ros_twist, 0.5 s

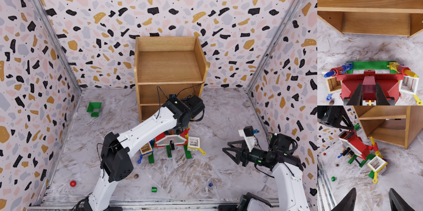R 221 -244 190, 55 73 -40, 65 -68 -34, 49. L 334 -9 207, 50 10 -86, 12 -99 -4, 17. Camera -127 69 883, 64 -3 -77, -2 -100 2

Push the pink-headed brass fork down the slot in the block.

right_twist: {linear: {x: 0.000, y: 0.000, z: 0.000}, angular: {x: 0.00, y: 0.00, z: 0.00}}
right_gripper: {position: 0.050}
left_twist: {linear: {x: -0.001, y: 0.005, z: -0.013}, angular: {x: -0.01, y: 0.00, z: 0.02}}
left_gripper: {position: 0.001}
